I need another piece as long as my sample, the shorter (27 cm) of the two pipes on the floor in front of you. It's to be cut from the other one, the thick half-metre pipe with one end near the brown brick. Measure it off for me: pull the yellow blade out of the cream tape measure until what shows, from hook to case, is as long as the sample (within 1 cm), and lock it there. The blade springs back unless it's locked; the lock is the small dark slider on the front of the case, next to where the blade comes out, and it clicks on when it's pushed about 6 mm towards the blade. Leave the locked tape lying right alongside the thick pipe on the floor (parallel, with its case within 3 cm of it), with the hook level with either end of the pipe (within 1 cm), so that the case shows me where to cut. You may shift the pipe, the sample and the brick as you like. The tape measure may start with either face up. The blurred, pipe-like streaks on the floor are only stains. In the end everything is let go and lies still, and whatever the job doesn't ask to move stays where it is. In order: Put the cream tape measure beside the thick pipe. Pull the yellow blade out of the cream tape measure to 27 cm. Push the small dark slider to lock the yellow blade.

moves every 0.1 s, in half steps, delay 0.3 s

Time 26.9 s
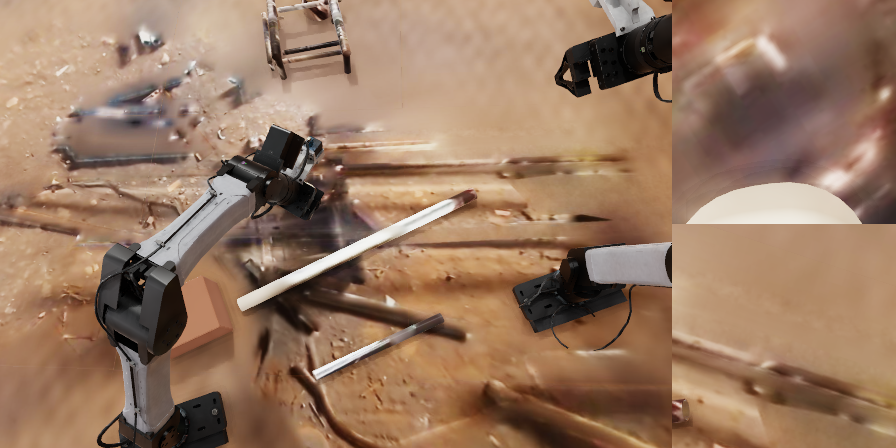C571 R581638356487589544595499531095 L467708335522595521578496437072

L599482516517552486490
L581494526521536484490
R480504503504486501500 L550508512514520489490
R459510505506472503500 L533516507507512490490
R424526506507450504500 L525514497503508491490
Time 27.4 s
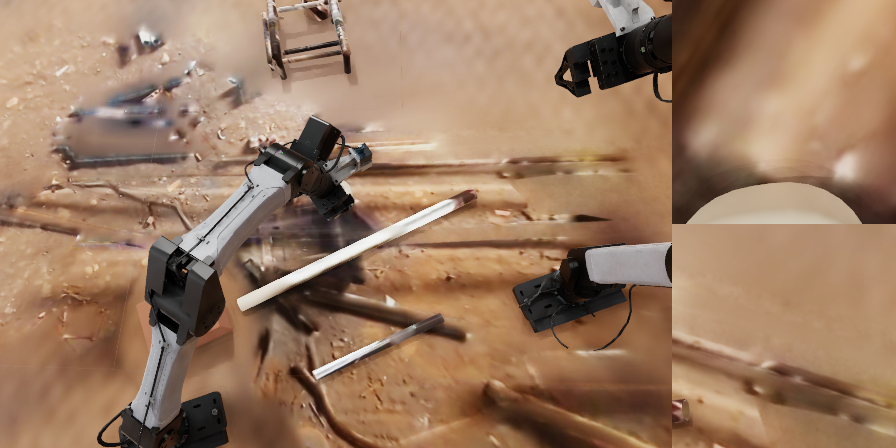C571 R581638356487589544595499531095 L484710336530594514549497413072

R397532505509434506500 L520516489499506496490
R378546504506422506500 L517516486496506496521
R371554502506418506500 L517516486496506496521
R368560500506416506500 L510504479494506497516
R368562497506416508500 L505484475493504499500
